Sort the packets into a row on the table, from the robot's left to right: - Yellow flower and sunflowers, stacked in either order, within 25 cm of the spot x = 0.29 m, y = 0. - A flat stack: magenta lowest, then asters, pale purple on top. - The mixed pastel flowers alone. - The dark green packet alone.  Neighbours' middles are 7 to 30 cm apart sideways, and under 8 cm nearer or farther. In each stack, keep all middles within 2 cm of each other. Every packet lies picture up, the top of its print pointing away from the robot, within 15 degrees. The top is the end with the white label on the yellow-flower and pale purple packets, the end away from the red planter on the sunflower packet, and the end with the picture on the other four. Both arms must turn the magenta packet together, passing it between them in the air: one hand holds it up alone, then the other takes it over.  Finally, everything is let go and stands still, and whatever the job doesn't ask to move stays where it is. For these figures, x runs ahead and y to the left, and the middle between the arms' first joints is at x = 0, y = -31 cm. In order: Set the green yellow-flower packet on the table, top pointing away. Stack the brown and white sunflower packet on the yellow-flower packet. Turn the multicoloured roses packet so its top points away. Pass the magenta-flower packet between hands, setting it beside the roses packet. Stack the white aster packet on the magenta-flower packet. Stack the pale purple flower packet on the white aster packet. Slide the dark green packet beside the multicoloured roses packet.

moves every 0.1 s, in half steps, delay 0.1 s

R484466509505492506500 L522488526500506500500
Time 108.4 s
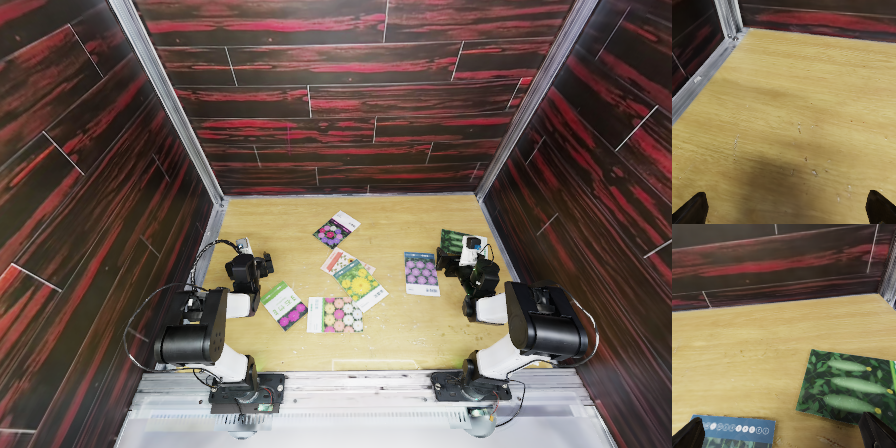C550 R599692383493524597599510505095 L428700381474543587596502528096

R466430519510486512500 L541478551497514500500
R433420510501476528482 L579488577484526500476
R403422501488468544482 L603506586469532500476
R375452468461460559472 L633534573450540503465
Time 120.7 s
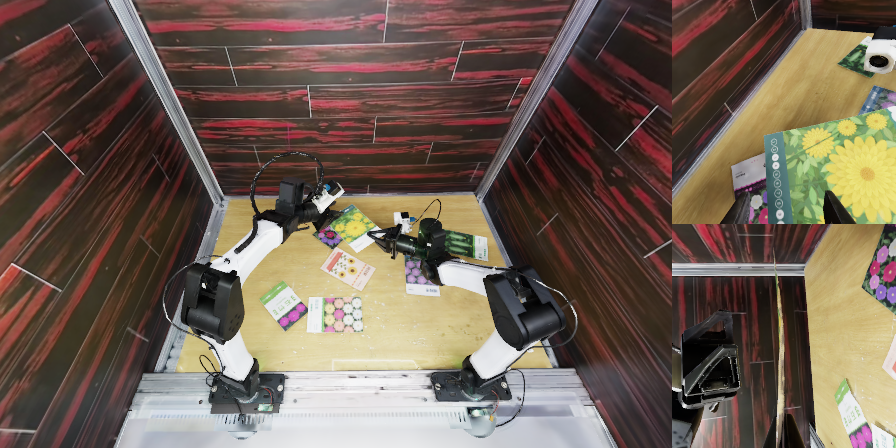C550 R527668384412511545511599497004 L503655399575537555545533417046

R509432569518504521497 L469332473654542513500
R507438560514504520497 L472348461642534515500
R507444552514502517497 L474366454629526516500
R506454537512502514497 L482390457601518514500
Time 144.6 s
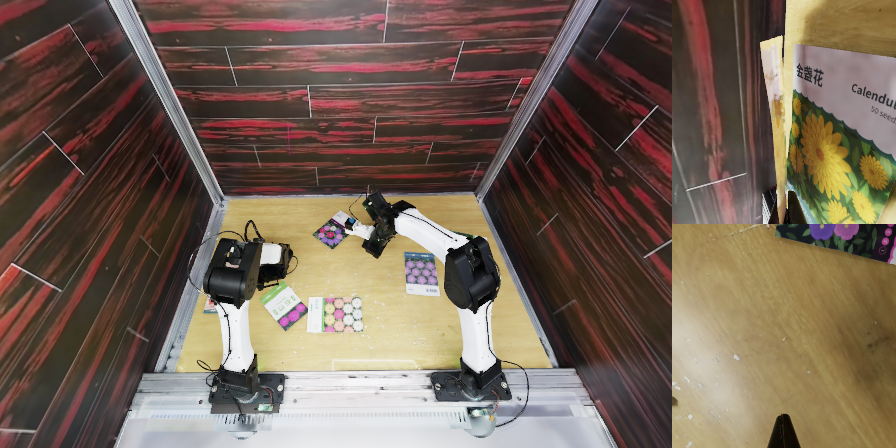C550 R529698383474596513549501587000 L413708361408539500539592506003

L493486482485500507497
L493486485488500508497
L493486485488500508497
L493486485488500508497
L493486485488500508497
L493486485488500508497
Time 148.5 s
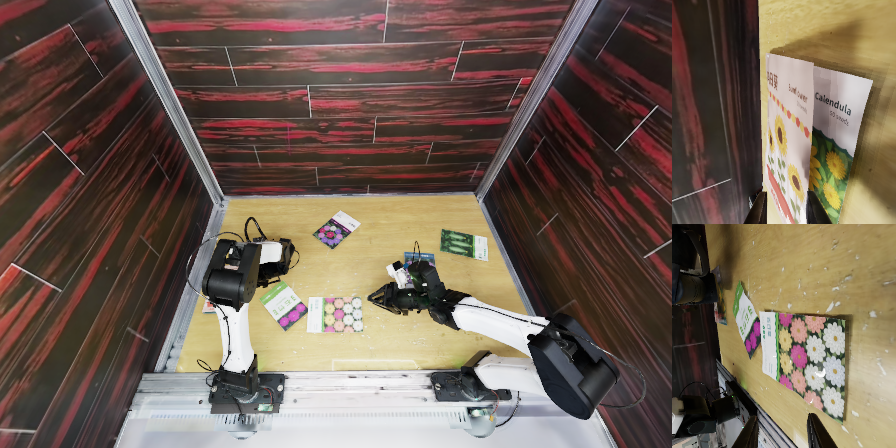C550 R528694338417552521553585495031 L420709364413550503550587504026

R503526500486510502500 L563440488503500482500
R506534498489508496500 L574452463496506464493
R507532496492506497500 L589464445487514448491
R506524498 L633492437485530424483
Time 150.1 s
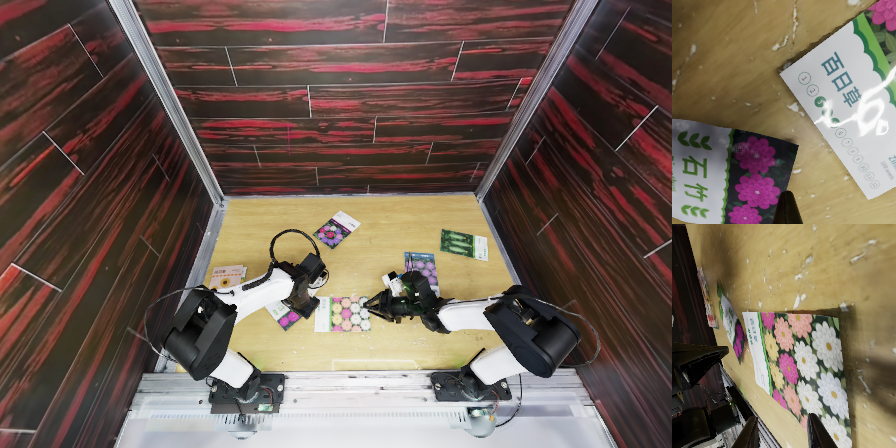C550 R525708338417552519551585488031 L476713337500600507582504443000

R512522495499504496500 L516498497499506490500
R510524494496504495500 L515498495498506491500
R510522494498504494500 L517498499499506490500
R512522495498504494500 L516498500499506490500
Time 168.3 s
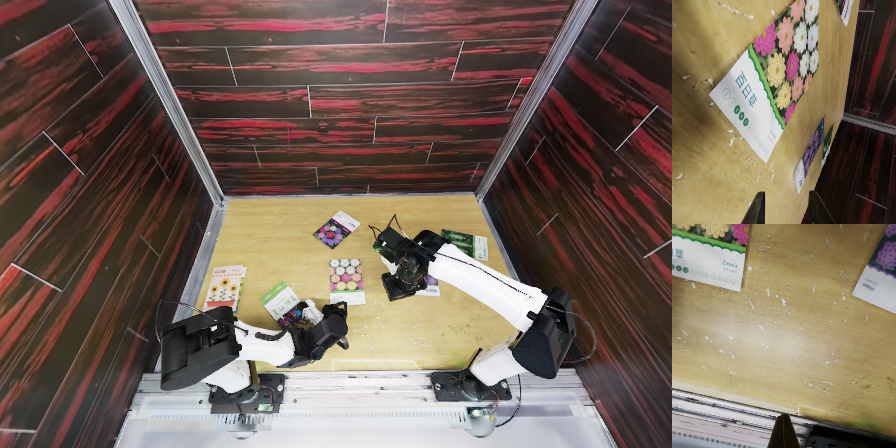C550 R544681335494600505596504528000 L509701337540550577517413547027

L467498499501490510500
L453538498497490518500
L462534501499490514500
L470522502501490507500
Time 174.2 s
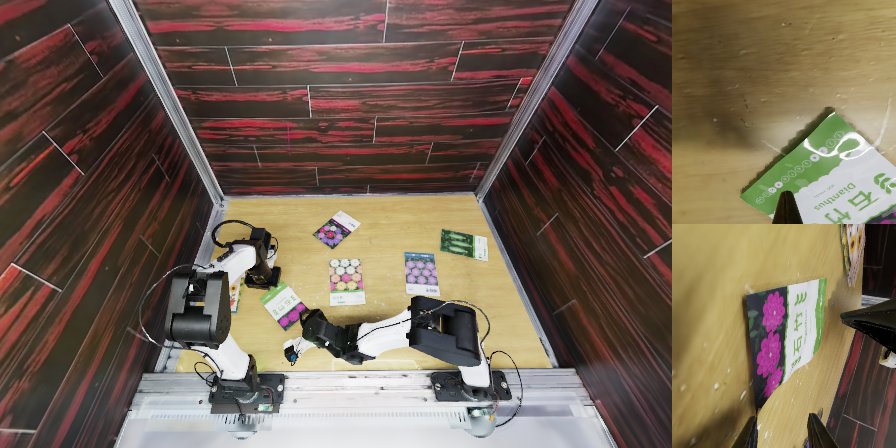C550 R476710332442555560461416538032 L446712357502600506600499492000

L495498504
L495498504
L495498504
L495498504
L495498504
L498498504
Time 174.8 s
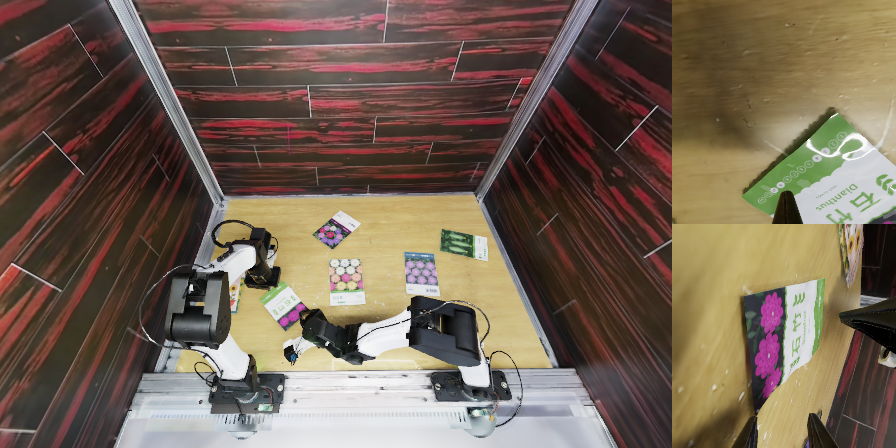C550 R476710332442555560461416538032 L445712357501600507600500493000

hold
hold
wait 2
R494498500501502504500 L505504512507500499500
R489496499502504509500 L511510522511500498500
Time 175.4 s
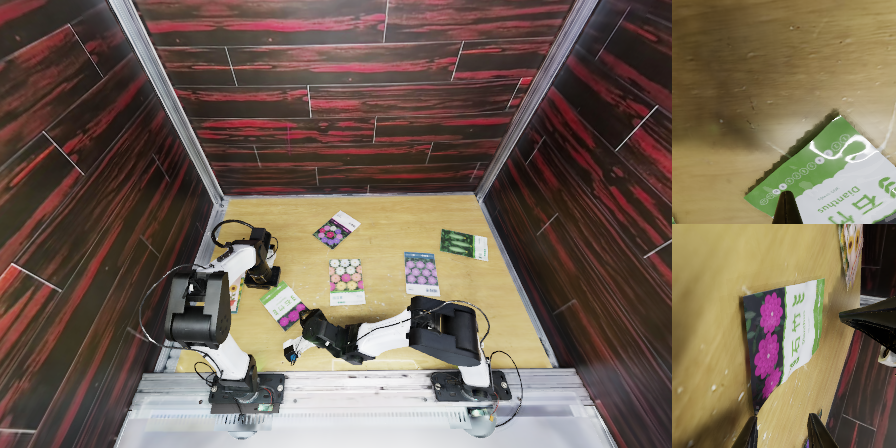C550 R476710332442554560461416538032 L445712358500600507600500493000

R490508498501504507500 L513520521510500499500
R493518495500504506500 L513528521509500498500
R503538492496500495500 L508536512
R511552488492498488500 L500540506500500500500
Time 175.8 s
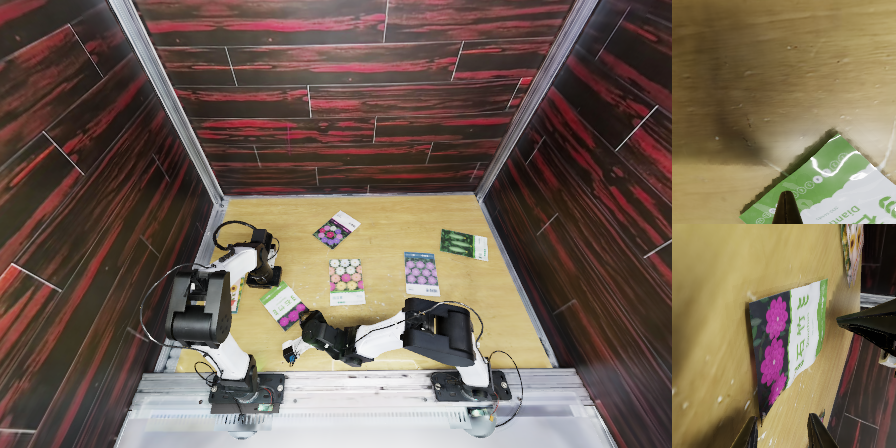C550 R476713332442554561463416539032 L446716360501599512600500494000

R503536500492498488500 L497536503
R492518512495498491500 L497530503497500500500
R486514517495498491500 L498522501
R483518517495496491500 L499522498
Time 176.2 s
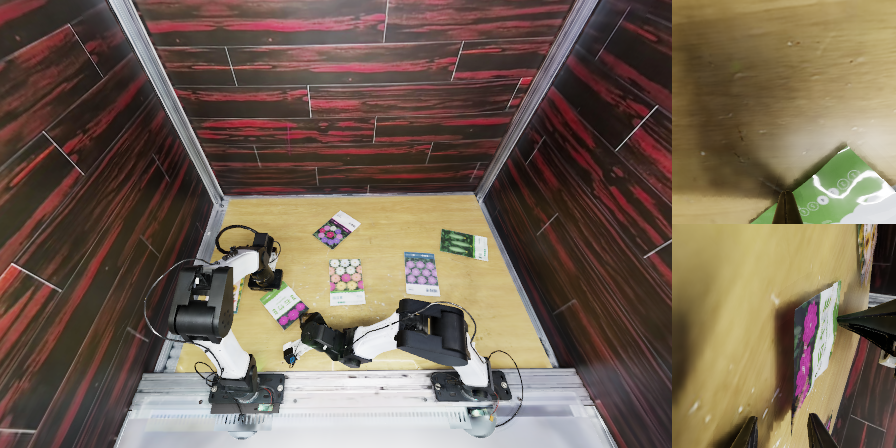C550 R474715332443555561462417540032 L446719359501599511600500494000

R484516524495496491500 L498522489493500501500
R482514528497496490500 L499524480489500499500
R475508532498496491500 L497524481490500501500
R472504535498496494500 L497524481490500501500
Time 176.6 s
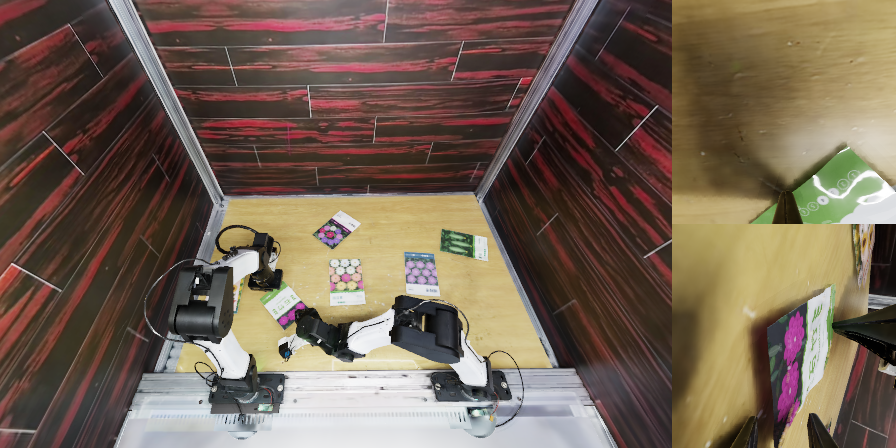C550 R471715337443555561463417541032 L446719359501599511600500494000

R468494533500496497500 L497524481490500501500
R468486533501498502500 L497524481490500501500
R466470534504500507500 L499514490494500500500
R464454538509502513500 L499502498497500500500
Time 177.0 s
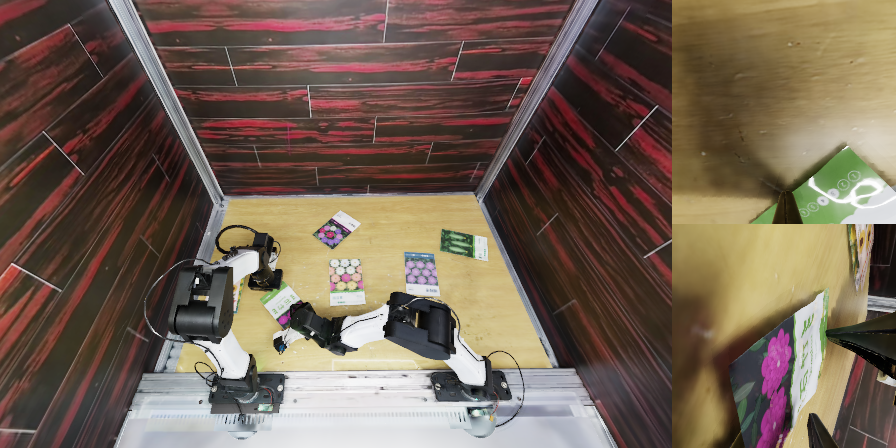C550 R467715340443555561463416541032 L446719359501599511600500494000

R470428526510500515500 L501478510504500499500
R472402516510498515500 L500452521510500499500
R477394517509500513487 L501426517511500498500
R483384520509500513487 L500402516513500500500
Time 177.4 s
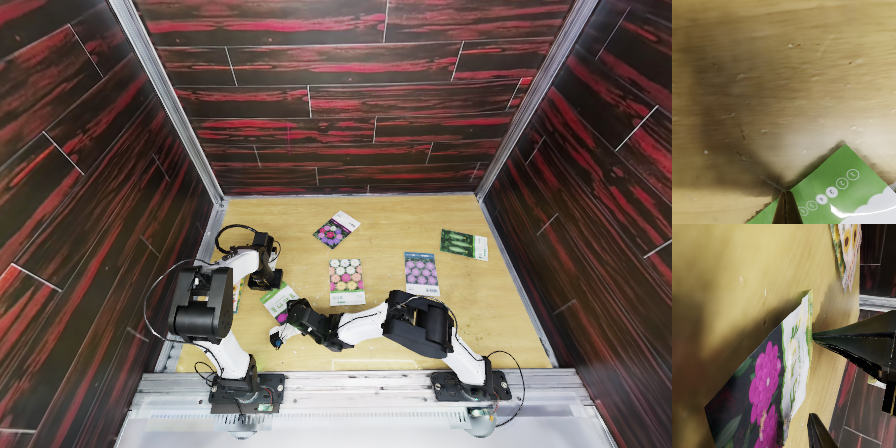C550 R464712342442552562465415539029 L446716360500599512600500494000

R485376523509500513478 L500390497511502498500
R490380525509500511485 L499392477
R496410511508500506492 L511402472507510496514
R505438496506498500500 L523410481513520494506
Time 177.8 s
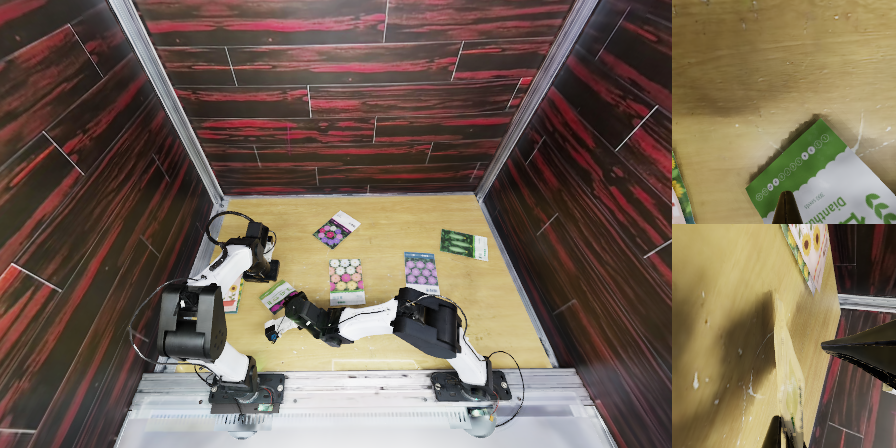C550 R463701344440548564469412537004 L446700359501598519600500494003

R508438488510496505496 L543424513533538490509
R511428488513498512500 L559434544552554487500
R516412507515494521500 L576420574575570486516
R513394528515490530500 L586406592587580488511
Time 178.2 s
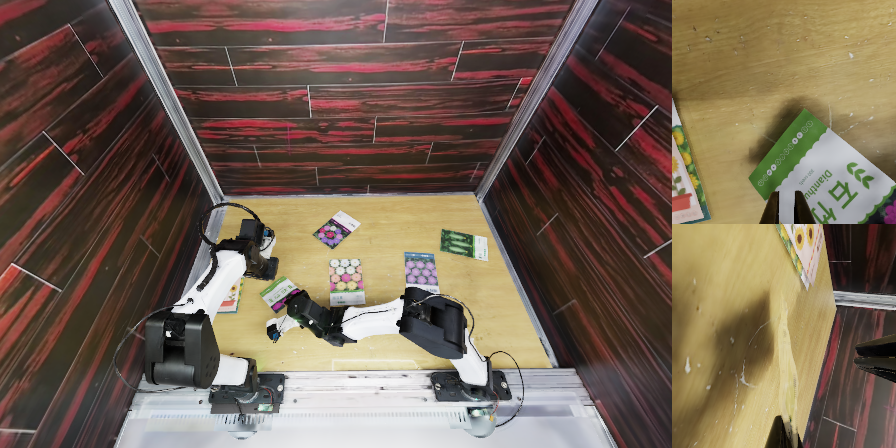C550 R466699344440547565469412535002 L451691361510593536597499476016

R514378569517480535500 L592376595601586495516
R517366603518470540499 L595354593611588500510
R533356627522460541499 L594336573616586506515
R541352625528452542499 L592324555620582511510
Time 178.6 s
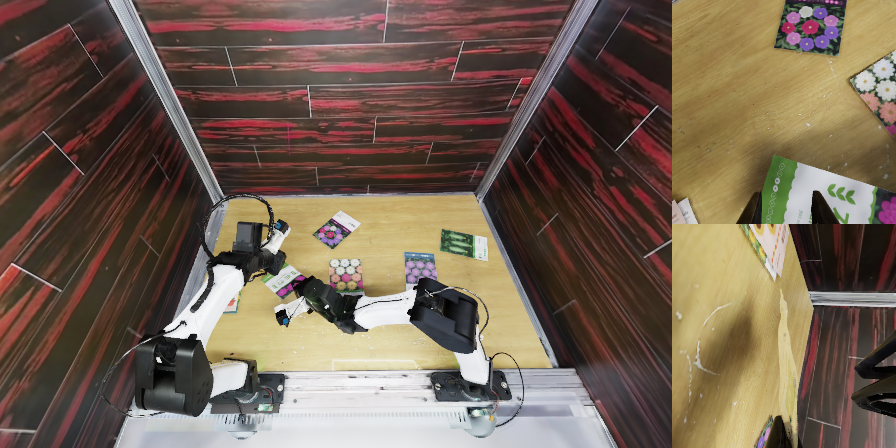C550 R471689360431536563479407530002 L462677372530570565582516445036

R557350604534444540499 L588316530623578518510
R567348582537438537499 L584310509626574521505
R588350557541436533499 L578310483628568527500
R603352538543434532499 L574310466628562530500
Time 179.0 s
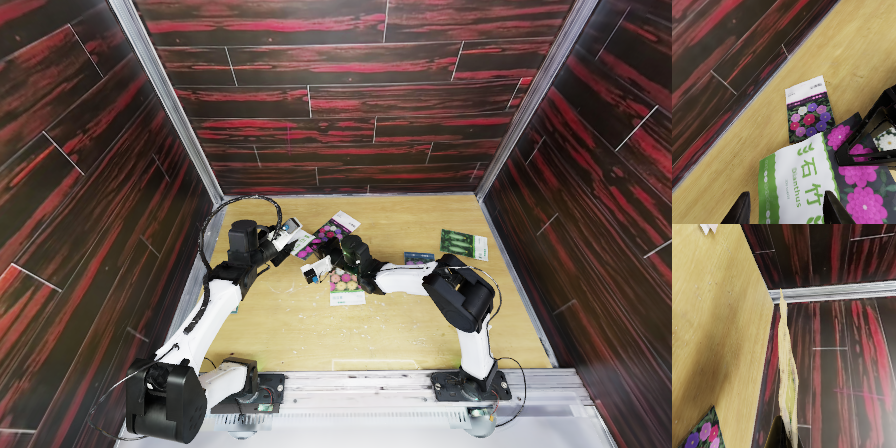C550 R486676383417518552490402518002 L472656375551535579558554439045

R603364512543438526499 L563330451620552529500
R597380491541442520499 L557348443611544529500
R565408471534452513499 L539386451586532524500
R541432462526460509499 L527416461565524518500
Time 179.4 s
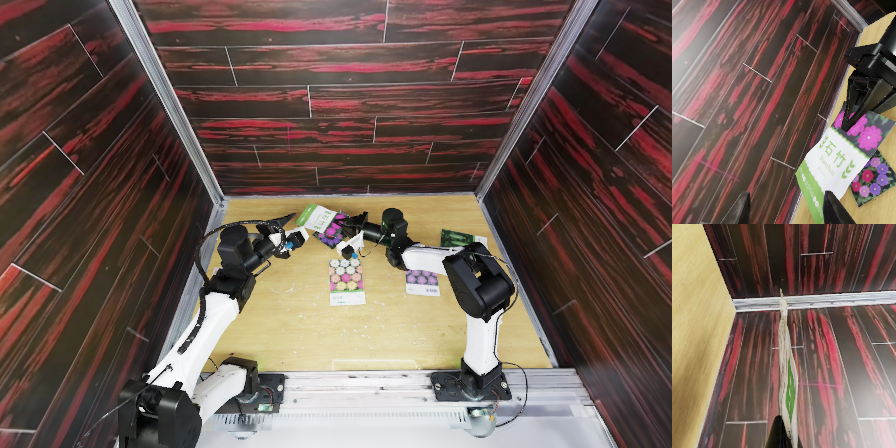C550 R505664392407502537499400504002 L479637370565504576538585463045

R506470461513472502499 L515468487532514512500
R488502468500480497499 L510510505508508509500
R488506476497488497499 L506518508501506507500
R493504485497492497499 L505512506501506504500
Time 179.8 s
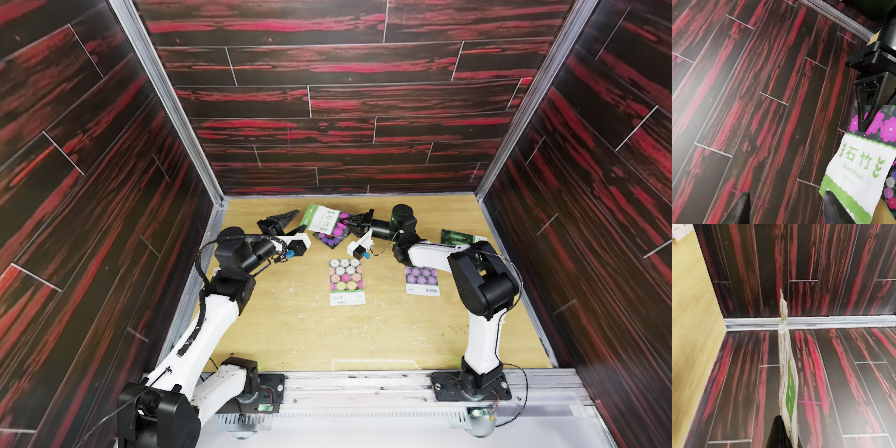C550 R505663389404500527500400501002 L481636369568501573532589469045

R495504488497494497499 L504500499504506502500
R495504488497494497499 L503492495507504502500
R497504490 L502492496506504500500
R497504490 L502492496507504502500
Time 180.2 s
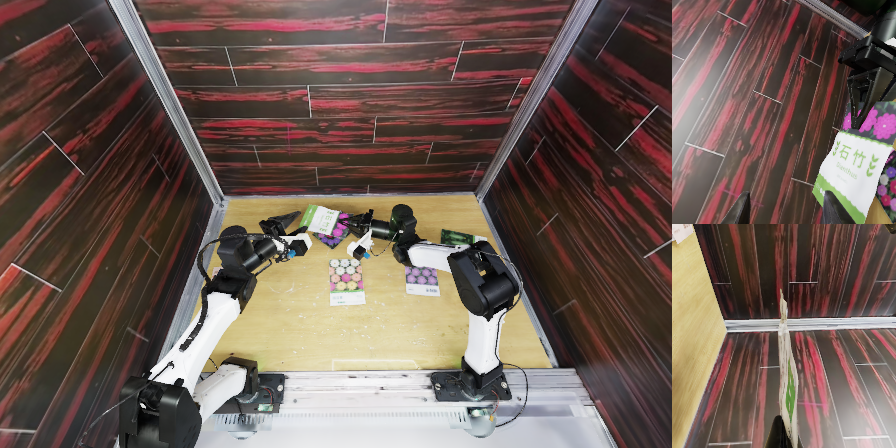C550 R505663388404500526500400501002 L481637370568502573531590468045

R497504490 L502490496507504502500
R497504490 L502490496506504500500
R497504490 L502490496506504500500
R496502493 L502490496506504500500
R496500493 L502490496506504500500
R496500493 L502490496506504500500
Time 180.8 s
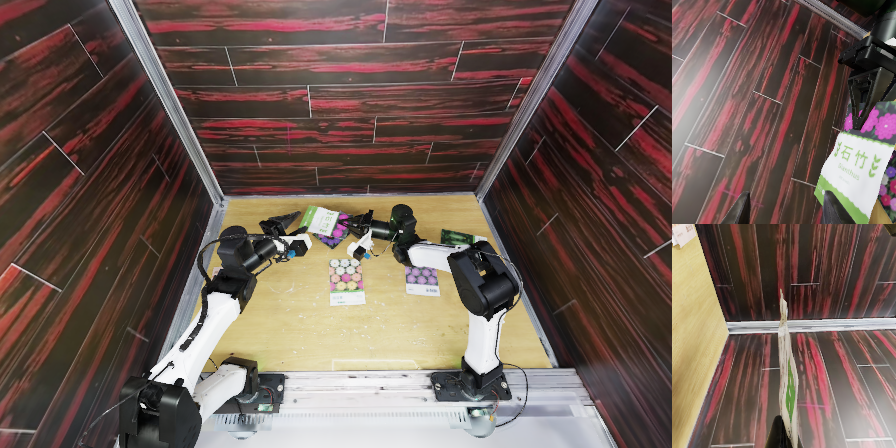C550 R505663388403501526500400502002 L481637369569502573531590468045

R498500494 L502490496506504500500
R498498494 L502490499506502500500
R498498494 L502490499
R498498494 L502492499
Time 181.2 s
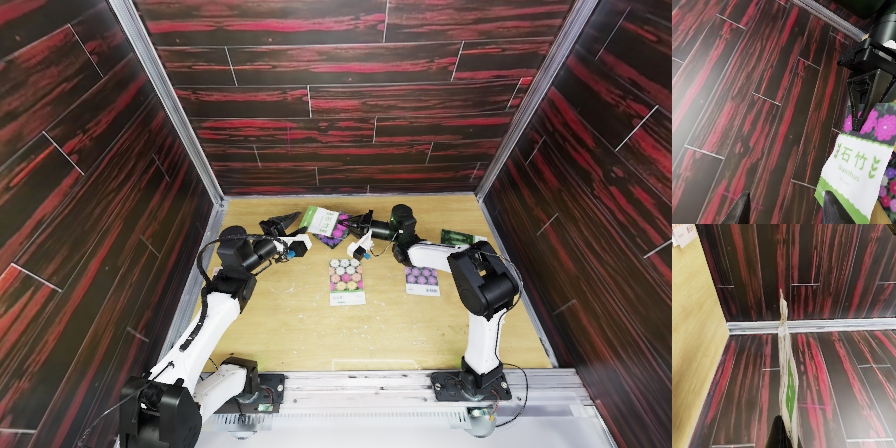C550 R505663388403501526500400502002 L481637369569502572530590468045

R498498494 L500492500
R498498494 L500492500
R498498494 L502492499
R499496496 L500492500
R500494497 L500492500
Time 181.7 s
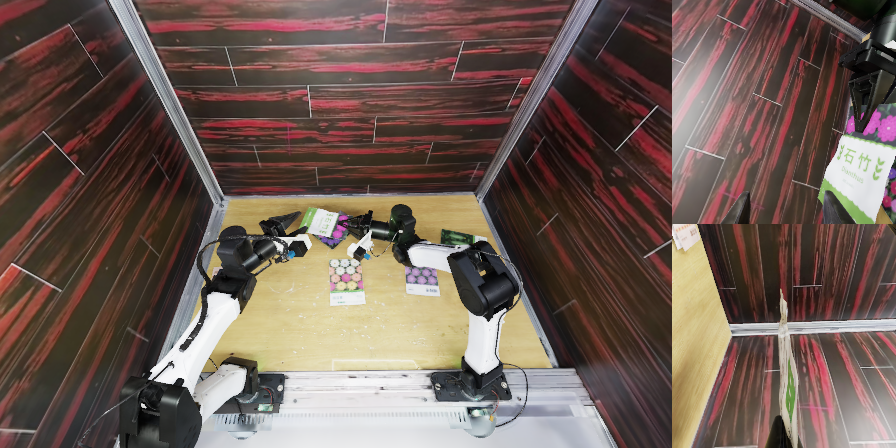C550 R504664388403502525499400503002 L481637369569502572530590468045

R499494498 L500492500
R499494498 L500492500
R499492498 L507494505513500502500
R500492500 L513496510521500506500
R500492500 L521528516529500515500
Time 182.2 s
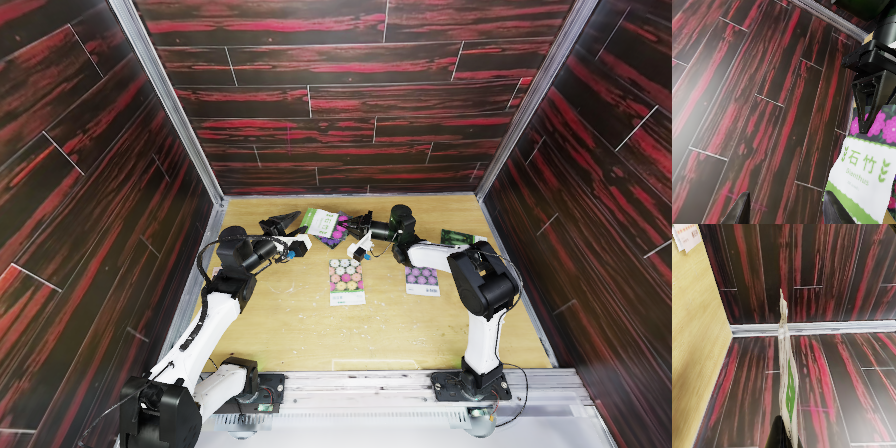C550 R504664387403502524499400503002 L481636370569500572530591472045

R500492500 L525558523532498522500
R500492500 L525584520536498530500
R500492500 L523588517541496533500
R500492500 L522572510546496532500
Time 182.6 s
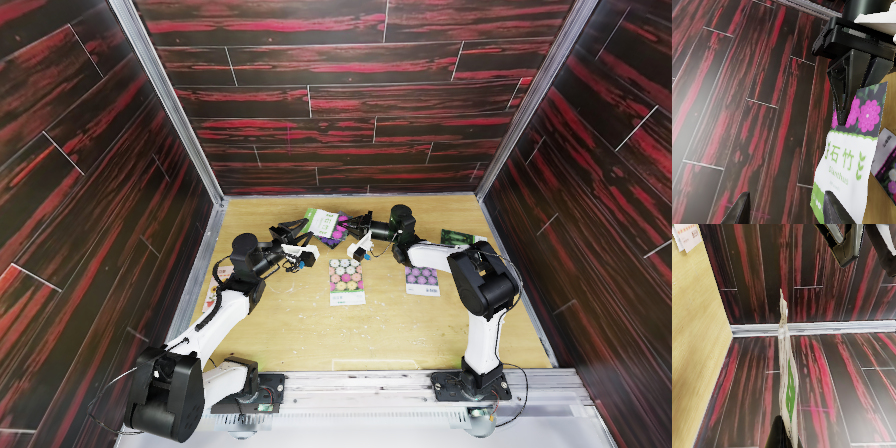C550 R504664387403502524499400503002 L485653372571502571517597481045

R500492500 L525554508547496531500
R500492500 L531506521547494521500
R500492500 L537468534543494513500
R500492500 L541454544534494505492
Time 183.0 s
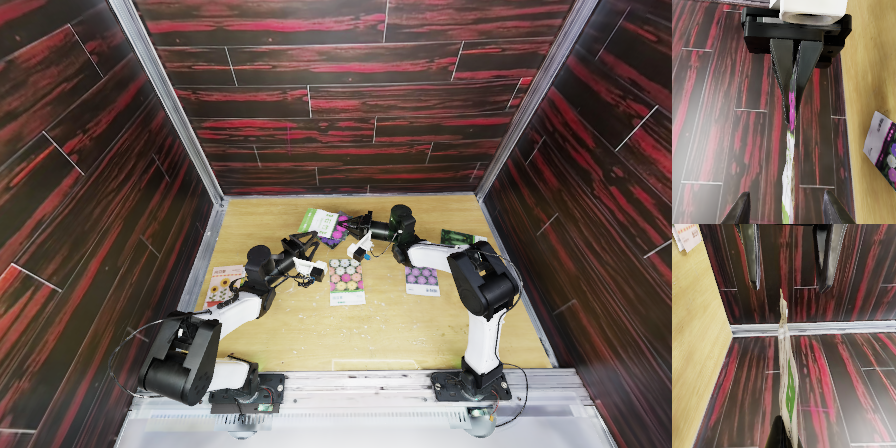C550 R504664387403502524498400503002 L490663374571501570503600496045

R500492500 L541450551526494499492
R500492500 L536460545517494499486
R500494500 L532474538510494497490
R500494497 L525476529509496498481
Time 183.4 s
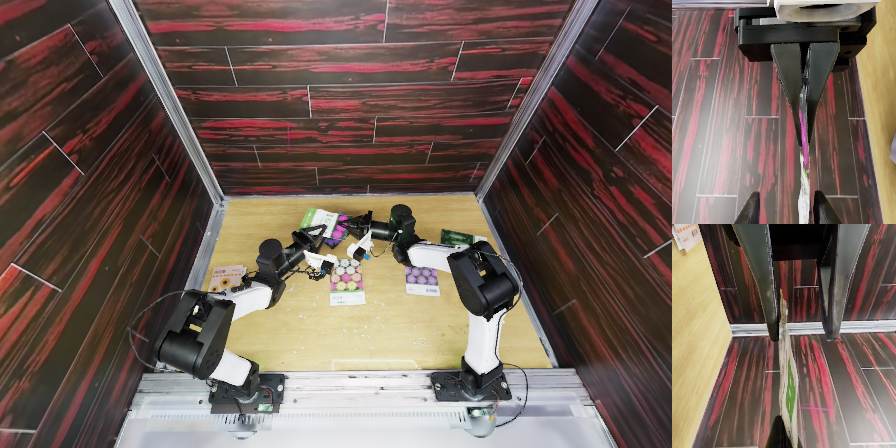C550 R504664388403502525499400503002 L496661380571498571501600502029

R500496497 L518478524506496498486
L505496512502498499483
L495512504496498501490
L494510502497498500491
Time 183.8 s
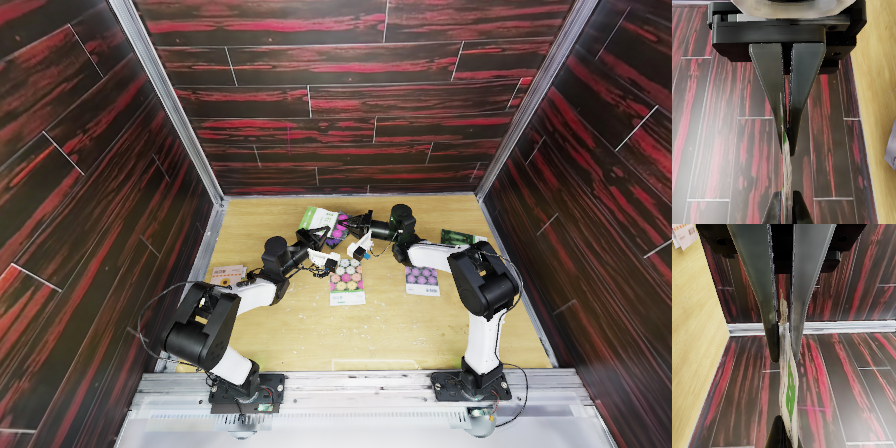C550 R504663388403501525499400501002 L497663382570500571500600500004

R500504497 L498508501
R505490496503500500514 L497508500
R512476495505500503511 L497508503496498501500
R528460492510500505521 L497508503
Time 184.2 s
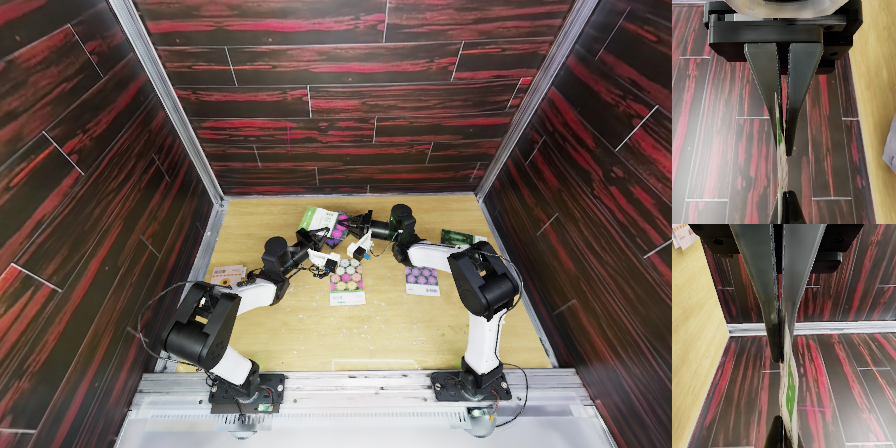C550 R504663387403501524499400501012 L497664382570500571500600499003

R543448489516500507513 L497508503
R557456483514500507515 L497508503
R571468484512500505509 L495510504496496501498
R566472485512502505510 L494512505494496502498
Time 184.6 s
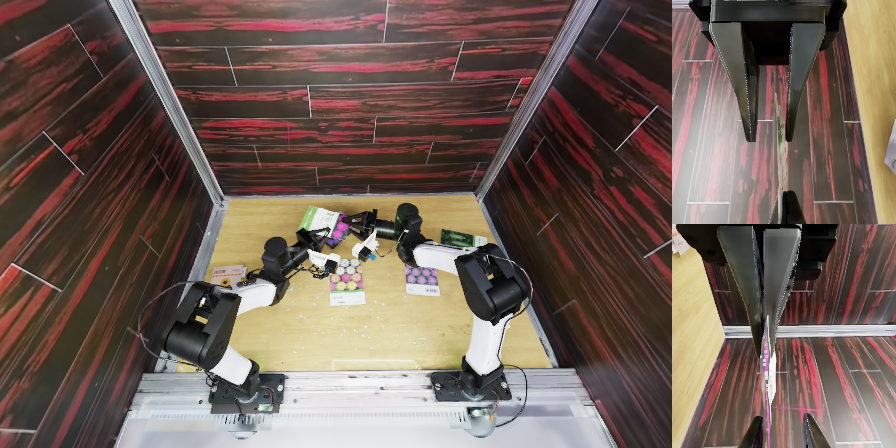C550 R510659385403500523500400499030 L498663381571499570500600500003

R558478485511502504506 L494512505493496501498
R538488489507500502500 L494512505493494501498
R523498493501500502500 L494512505496494501498
R507524502494502500500 L494508505496496501498
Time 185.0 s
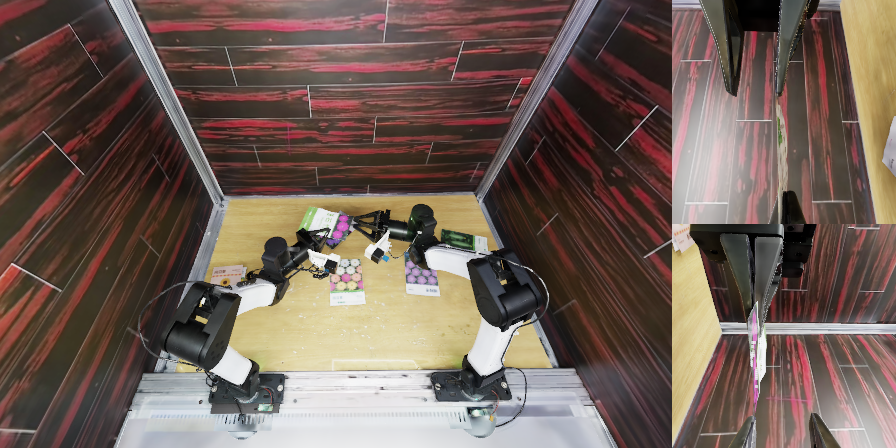C550 R516657383403498522501400496034 L498664381571500570500600499003

R497548505489504496500 L495508504
R497544508489504496500 L495508504
R499540511490504498500 L497508503
R502538511490504498500 L497508503
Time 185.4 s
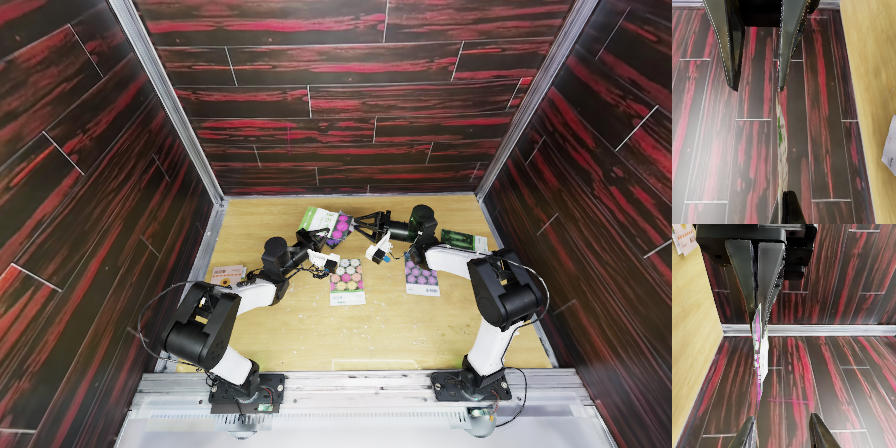C550 R516658383402499522500400498034 L497664381571500570500600499003

R502534511492504497500 L497508503
R501532510493504498500 L497508503
R501530510493504498500 L497508503
R501530510493504498500 L497506503
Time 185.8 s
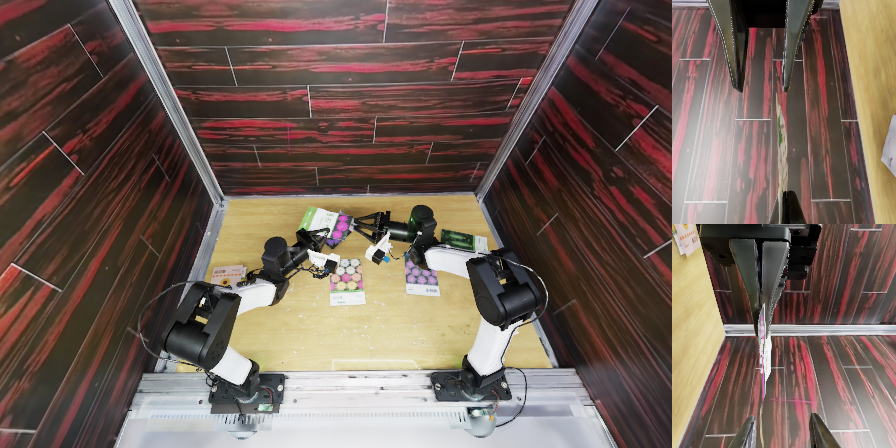C550 R516659383402499522500400498034 L497664381571501570500600499003

R501530510493504498500 L497506503
R501530510493504498500 L497502503
R501530510493504498500
R502526509493504498500
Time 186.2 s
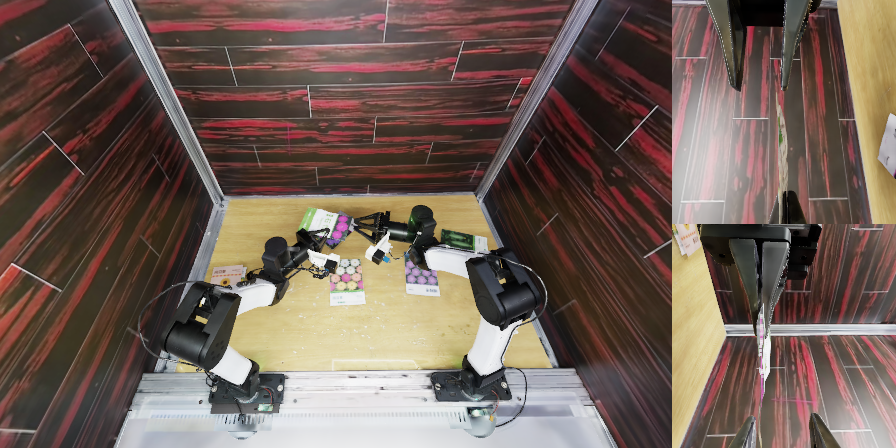C550 R516661383403500522500400500034 L497665382571502571500600498003

R502516506496504498500
R503506503
R501502502
R503502500
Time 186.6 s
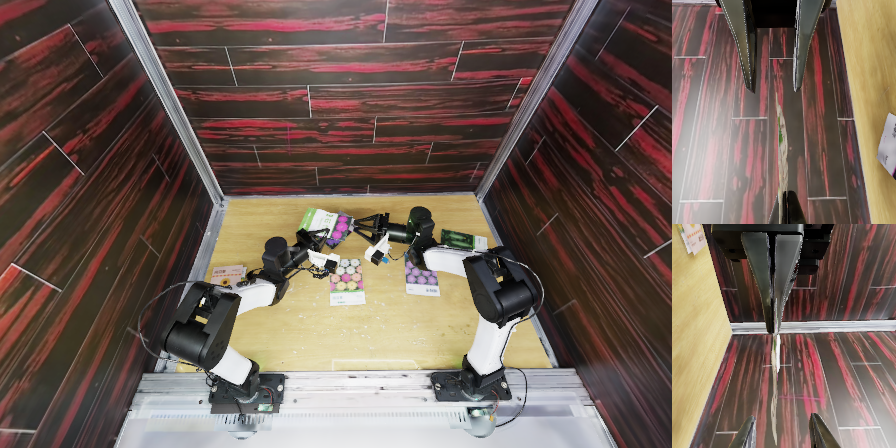C550 R516662384403501523499400501034 L497665382570502571499600498003

hold
hold
hold
hold
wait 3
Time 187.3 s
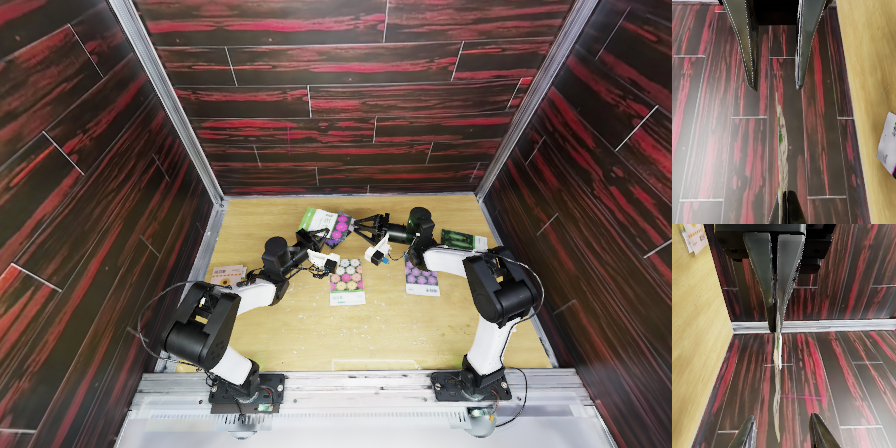C550 R516663384403502524499400502034 L497665382570502571499600498003

hold
R507484502494506505500 L505464506498496491498
R511468504488510508500 L511428509497492484498
R520478517461522513492 L510430518475482480498
R526486528439532515492 L505442522454474477498
R524504550418542521486 L492480512428464477498
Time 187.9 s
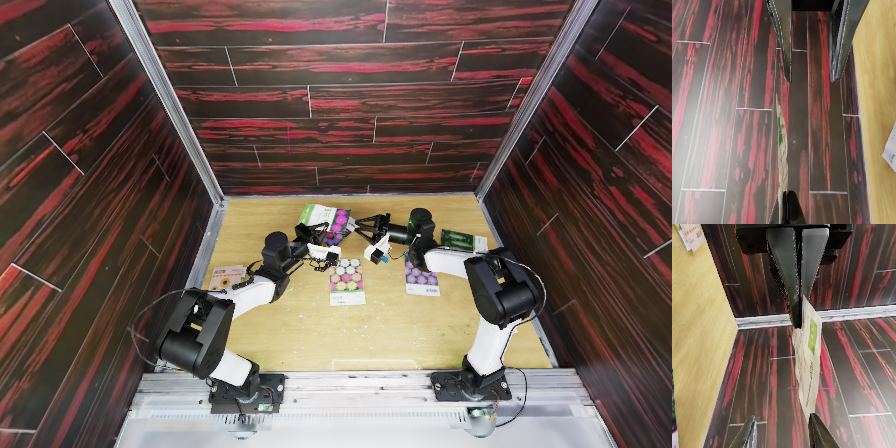C550 R518663386405503531502401515029 L497655384565502576508599491003

R520524570400548525490 L479516503409456480498
R517544588391556530486 L461532478402448484498
R515554600388564532490 L448534458402444487498
R505564614391568535489 L430548436404434493498
